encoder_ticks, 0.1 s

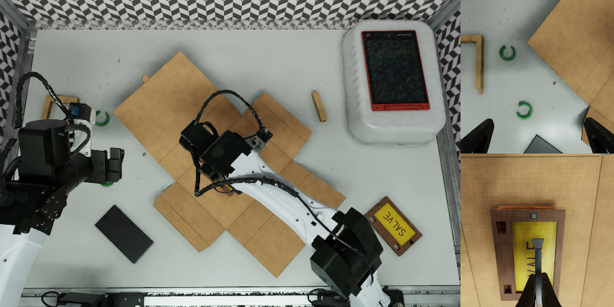R joints 47 127 108 -72 12 91, 314 -18 58, 13 -16 -98, -70 -71 3, 6. L joints -5 75 64 -46 0 2, 334 275 173, 52 -6 -85, -11 -99 0, 91. Camera 155 7 851, 25 -1 -97, -1 -100 1
2586,3499,3282,1226,2189,3089,6,1995,2906,2781,1520,2046,2066,91

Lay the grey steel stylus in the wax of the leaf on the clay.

2582,3499,3265,1257,2207,3092,0,1995,2906,2781,1520,2046,2066,92
